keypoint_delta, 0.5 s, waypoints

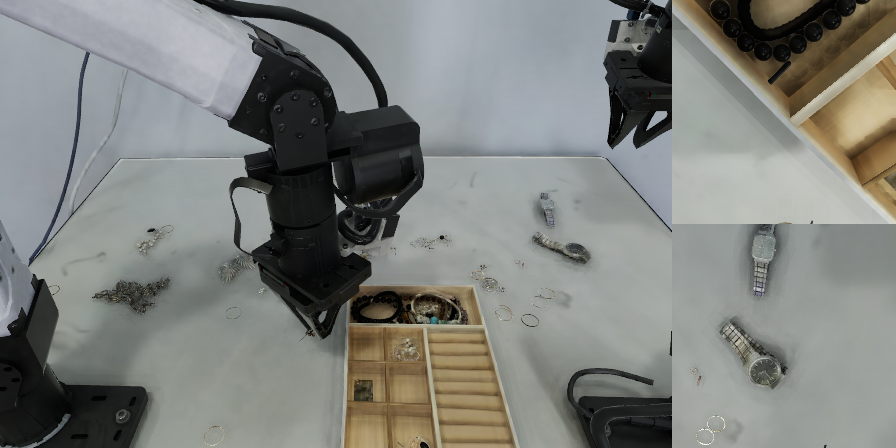R 331 249 499, 1 97 25, 100 0 -3, 24. L -28 369 333, 5 100 0, 71 -4 -70, 14. Camera 426, -1 59 81, 100 2 0

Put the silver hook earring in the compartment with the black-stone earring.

R500500500496500500505500500 L563485448465501492525499502
